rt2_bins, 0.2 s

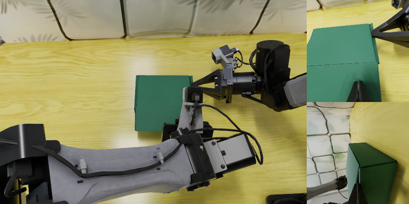R 309 -69 69, 13 96 -24, -3 -24 -97, 0. L 207 -18 84, 74 -2 -67, -9 -99 -8, 3. Camera 5 65 635, 42 -3 -91, -5 -100 1

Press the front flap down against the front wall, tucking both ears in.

0 128 128 128 128 128 128 255 142 132 129 126 129 135 255
